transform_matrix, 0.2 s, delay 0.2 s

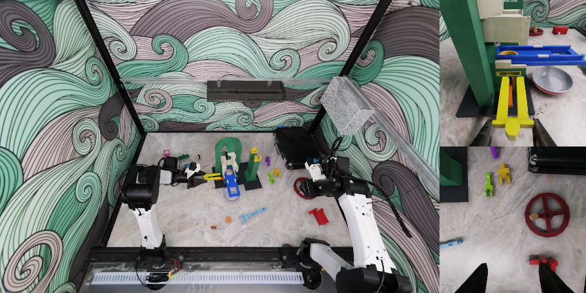R 236 -321 190, 46 7 -88, 15 -99 0, 55. L 354 134 68, 13 -96 -25, -99 -14 0, 41. Camera -126 57 887, 64 0 -76, 0 -100 0
right matrix: 0.874 0.150 0.463 0.236 0.130 -0.989 0.074 -0.321 0.469 -0.005 -0.883 0.190; gripper: 0.055
left matrix: 0.035 -0.990 0.134 0.354 -0.244 -0.139 -0.960 0.134 0.969 0.000 -0.246 0.068; gripper: 0.041

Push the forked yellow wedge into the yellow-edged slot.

right matrix: 0.873 0.150 0.463 0.236 0.130 -0.989 0.075 -0.321 0.469 -0.005 -0.883 0.190; gripper: 0.056
left matrix: 0.046 -0.986 0.161 0.360 -0.259 -0.168 -0.951 0.125 0.965 0.002 -0.263 0.064; gripper: 0.000
